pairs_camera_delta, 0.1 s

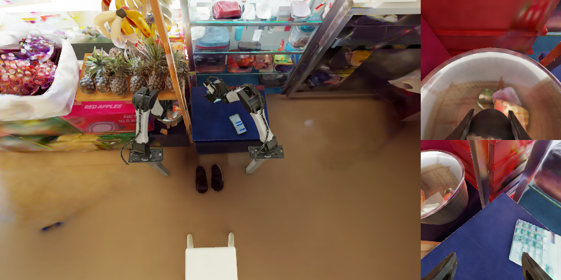R -14 -331 1446, -58 -24 78, 65 -71 26, 70. L -313 -289 1493, -1 -53 85, 100 -1 0, 40. Camera 1498, 0 -33 -94

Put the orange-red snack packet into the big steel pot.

R: grip=+1 | L: position x=-2 y=+2 z=+2 rotation rx=-0.5 ry=-0.5 rz=+0.0 grip=-40
